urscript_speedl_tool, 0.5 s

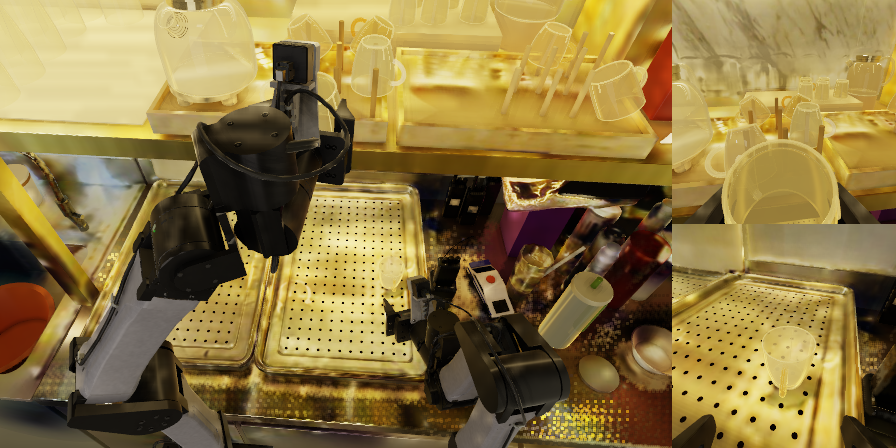R 157 823 514, -25 27 93, 97 1 26, 84. L -24 276 428, 18 -4 98, 98 1 -18, 62. Camera 940, 0 74 67, 100 -1 0

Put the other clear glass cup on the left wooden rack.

speedl(in_tool([-0.003, 0.000, 0.001, 0.00, 0.00, 0.00]), a=5) # right
rq_move(19) # right
speedl(in_tool([-0.002, 0.000, 0.000, 0.01, 0.00, 0.00]), a=5) # left
rq_move(104) # left
